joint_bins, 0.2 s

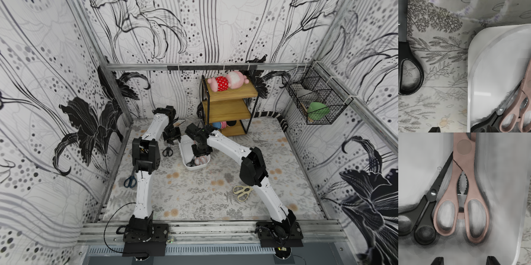R joints 46 139 132 -73 7 30, 371 45 101, 21 3 -98, 26 -97 2, 35. L joints -9 136 127 -79 13 -25, 455 196 105, 1 -20 -98, 25 -95 19, 34. Camera -128 62 893, 64 -1 -77, -1 -100 -1

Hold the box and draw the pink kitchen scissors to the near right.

130 138 144 118 127 131 103 128 128 128 128 128 128 99
